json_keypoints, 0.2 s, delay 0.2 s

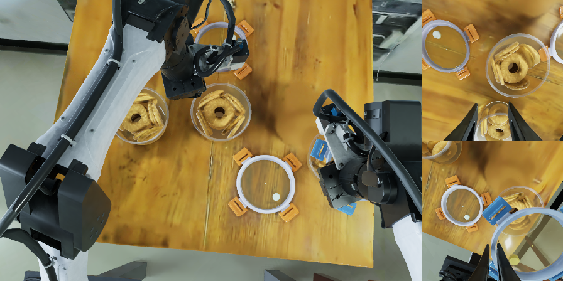R 260 -202 143, 20 9 -98, 41 -91 0, 8. L 417 50 117, 3 -22 -98, -96 -29 3, 39. Camera 155 2 782, 23 1 -97, 7 -100 1
{"right": {"points": [236.4, -212.3, 259.7, 254.1, -189.0, 142.5, 265.9, -214.7, 142.6]}, "left": {"points": [412.7, 76.2, 234.3, 388.4, 41.5, 118.2, 445.2, 58.4, 116.4]}}

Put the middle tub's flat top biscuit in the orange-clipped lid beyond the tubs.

{"right": {"points": [236.2, -212.4, 259.8, 255.8, -192.9, 142.6, 264.1, -211.1, 142.7]}, "left": {"points": [393.1, 72.4, 236.2, 362.2, 46.0, 119.4, 421.4, 42.9, 119.5]}}
